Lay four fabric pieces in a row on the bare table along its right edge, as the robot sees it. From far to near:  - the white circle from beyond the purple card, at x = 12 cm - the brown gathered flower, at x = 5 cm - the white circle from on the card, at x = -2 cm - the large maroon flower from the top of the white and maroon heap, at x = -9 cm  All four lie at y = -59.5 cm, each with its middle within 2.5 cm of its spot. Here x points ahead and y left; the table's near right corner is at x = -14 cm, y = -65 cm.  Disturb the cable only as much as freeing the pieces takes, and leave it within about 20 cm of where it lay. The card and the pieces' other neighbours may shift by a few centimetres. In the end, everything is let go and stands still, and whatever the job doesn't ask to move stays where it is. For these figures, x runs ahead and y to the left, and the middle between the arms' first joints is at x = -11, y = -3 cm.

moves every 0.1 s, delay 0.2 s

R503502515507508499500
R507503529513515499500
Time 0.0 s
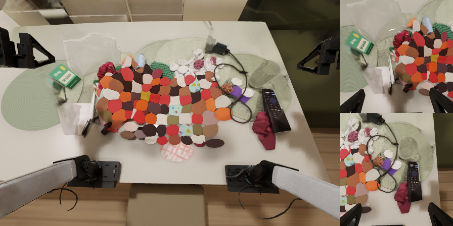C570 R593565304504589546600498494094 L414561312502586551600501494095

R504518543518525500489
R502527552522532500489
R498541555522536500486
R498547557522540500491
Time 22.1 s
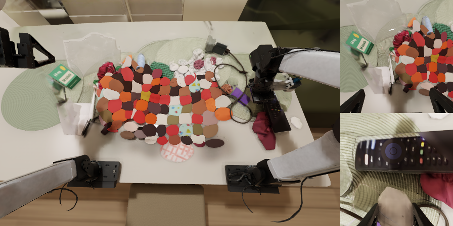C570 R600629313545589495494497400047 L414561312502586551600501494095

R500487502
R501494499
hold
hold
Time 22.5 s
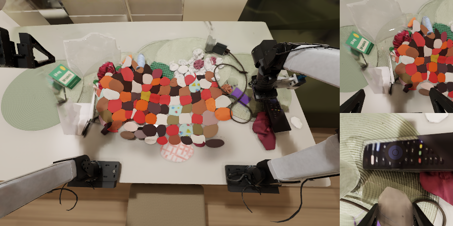C570 R600624314545589498494501400047 L414561312502586551600501494095

hold
hold
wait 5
R507498492500502500500
R513496483500504500500
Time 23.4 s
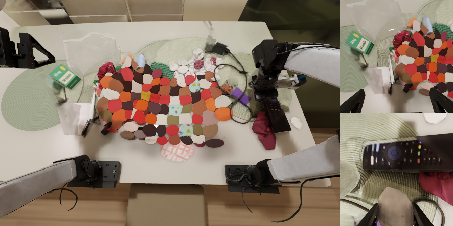C570 R600624314545589498494501400047 L414561312502586551600501494095

R526492465500509500500
R537489451500513500500
R545488440499517500500
R547490436498518500500
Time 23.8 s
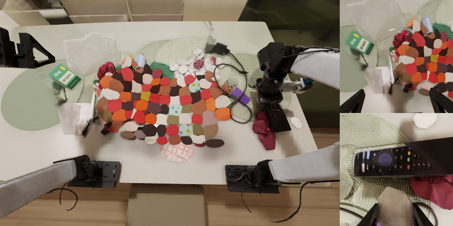C570 R605623307545589495487501401047 L414561312502586551600501494095

R548495433497520501500
R547499432497522501500
R547503432497525502500
R547505434498526502500
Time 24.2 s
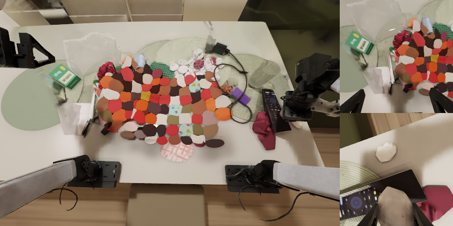C570 R621619286543589485462502407047 L414561312502586551600501494095

R550508439500528500500
R552511444502528498500
R542527460502521498500
R533543474502514498500
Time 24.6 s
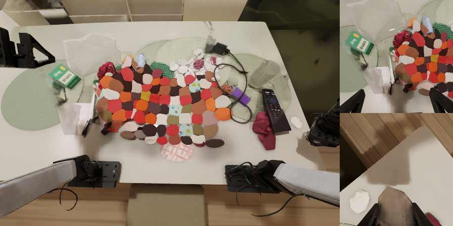C570 R638620263534589470432501426047 L414561312502586551600501494095

R516546489501505500500
R506541497500501501500
R501528500500499501500
R498522499500499502500
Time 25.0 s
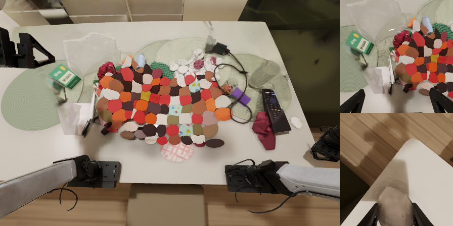C570 R645632252528589463420500440047 L414561312502586551600501494095

R498514498
R499510499
R500507500
R499507499
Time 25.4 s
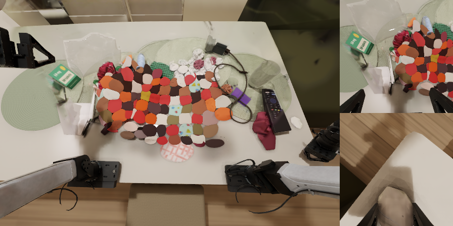C570 R645636251528589463420500439047 L414561312502586551600501494095

R498507499
R498507499
R498507499
R498505499
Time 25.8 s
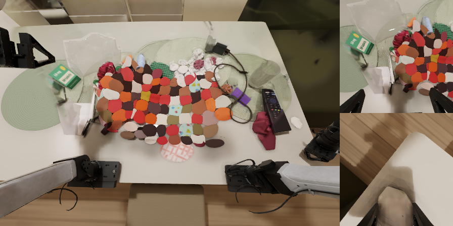C570 R645636252528589464421500439047 L414561312502586551600501494095

R499502500
hold
hold
hold
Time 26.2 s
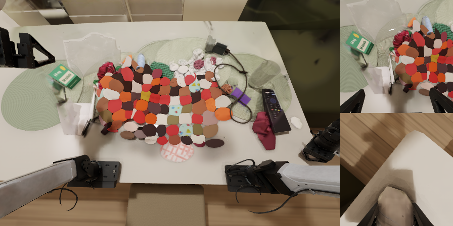C570 R645638251527589463421498439047 L414561312502586551600501494095

hold
hold
hold
hold
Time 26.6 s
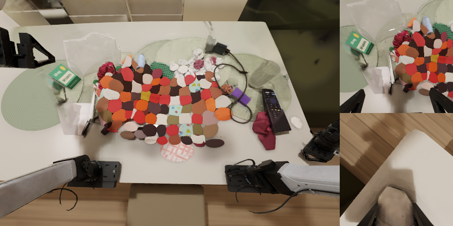C570 R645638251527589463421498439047 L414561312502586551600501494095

R500500500500500500515
R500500500500500500515
R500500500500500500510
hold
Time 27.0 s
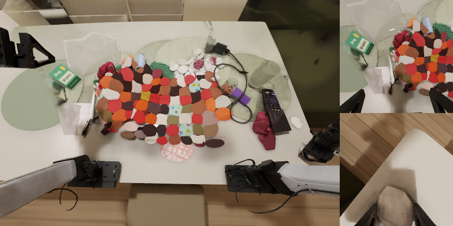C570 R645638251526589464421498439057 L414561312502586551600501494095

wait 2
R502493501
R505486502
R501469500499499502500
R497452498498498503500
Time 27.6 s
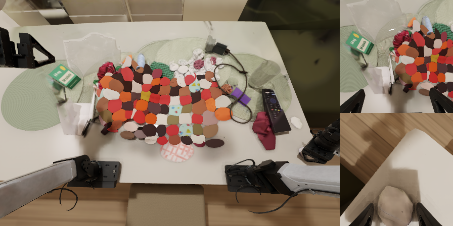C570 R645638251526589463421498439061 L414561312502586551600501494095

R478440504499485505500
R460436509500473508500
R444449516501461510500
R438462522502455510500
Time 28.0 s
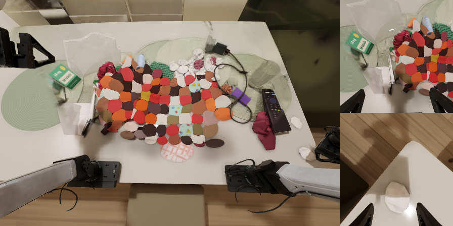C570 R644625253528590466425499434061 L414561312502586551600501494095

R437474527501454511500
R435483529500454511500
R437491541500455510500
R439495551502456509500
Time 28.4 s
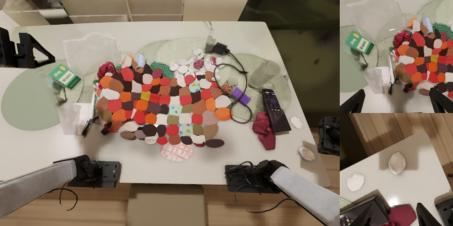C570 R627611263535592485461500408061 L414561312502586551600501494095

R442502562502459508500
R446505571503462507500
R450511576503466506500
R453514580504468506500
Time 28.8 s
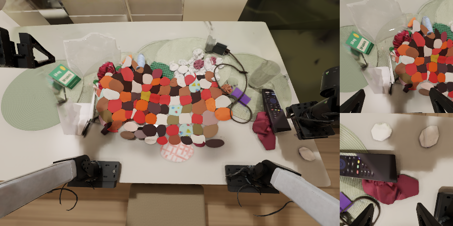C570 R605612281528596501515496401061 L414561312502586551600501494095

R455517580504471506500
R456518580504472506500
R457520578503473506500
R457520576502472506500
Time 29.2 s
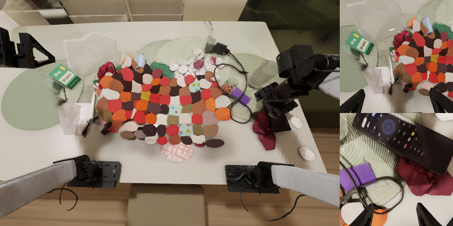C570 R590620304521598506546496411061 L414561312502586551600501494095

R460517570502475505500
R462513563502477505500
R471505547503484503500
R479500535503489503500
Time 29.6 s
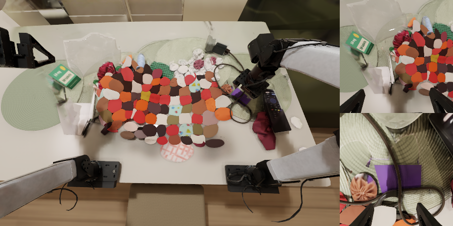C570 R579628325514599508567497426061 L414561312502586551600501494095

R488496520503494502500
R492496512502496501500
R494498506
R494498505
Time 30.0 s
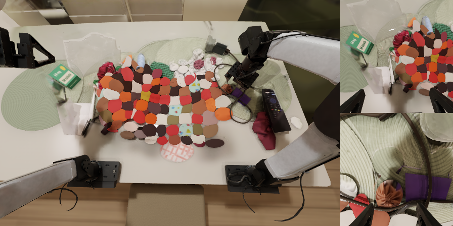C570 R575628332512599511572499431061 L414561312502586551600501494095

R494498505
R494498505
R494498504
R496499502
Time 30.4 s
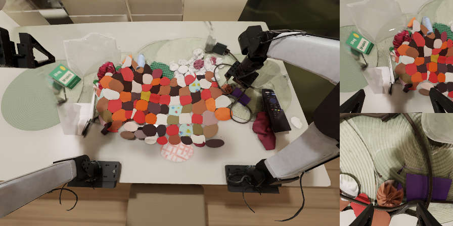C570 R575628333511599512573500432061 L414561312502586551600501494095

hold
hold
hold
hold
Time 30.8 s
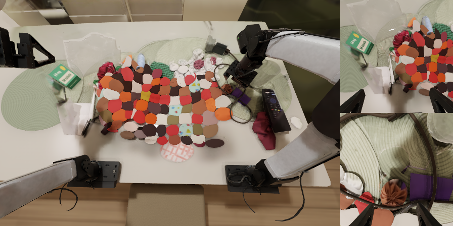C570 R574628334511599512574500433061 L414561312502586551600501494095

R498511504502498500505
R495522508504495500505
R495529505502495500500
R496531500501496500500
R498525499
R500519499501499500500
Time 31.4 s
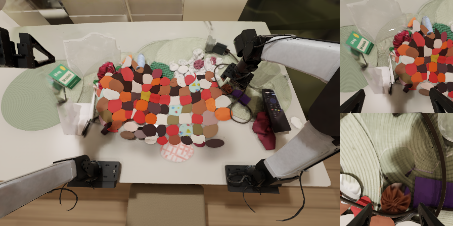C570 R573633334511599513576500435066 L414561312502586551600501494095

R500516499
R500516497499500500500
R500513495
R500511496
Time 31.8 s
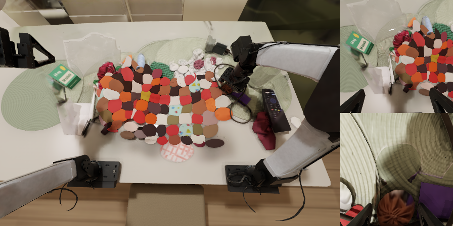C570 R572638334510599513577500436066 L414561312502586551600501494095

R500511496
R500511496
R500511496499500500495
R500510496499500500495
R501510495499500500492
R502510494498500499492
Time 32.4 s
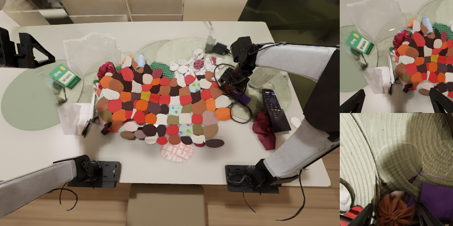C570 R572638334510599514577501436063 L414561312502586551600501494095

R502510494498500499492
R504510493497500498492
R503510493497500499492
R502510493497500499492
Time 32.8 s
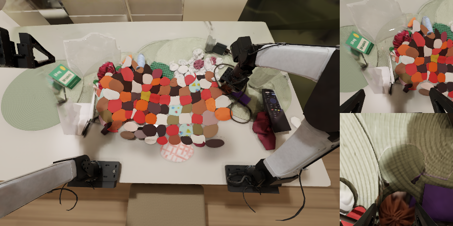C570 R572638335510598515577502437052 L414561312502586551600501494095

R501510493497500500492
R500510493497500500492
R500510493497500500492
R500510493497500501492
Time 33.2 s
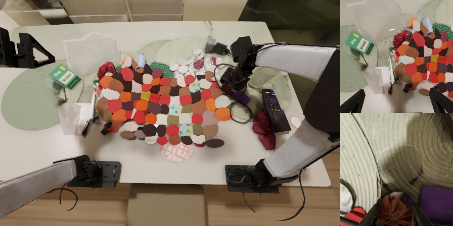C570 R572638335511598515577501437047 L414561312502586551600501494095

R500510493497500501506
R500510493497500501500
R500506491496500501500
R500501489495500500500
